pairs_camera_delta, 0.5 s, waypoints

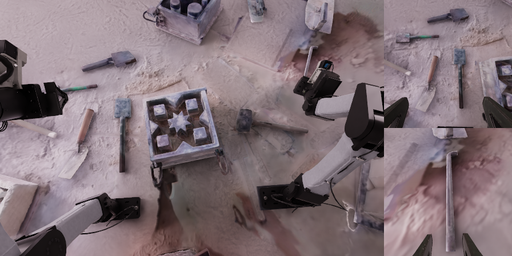R 484 -198 833, 28 -57 77, 93 35 -9, 38. L -348 -67 462, -4 -23 97, 99 -10 2, 92. Camera 773, 0 -28 -96

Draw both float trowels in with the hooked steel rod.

R: position x=+6 y=-3 z=+32 rotation rx=+0.1 ry=+1.0 rz=-0.2 grip=+1 | L: position x=+0 y=+0 z=+0
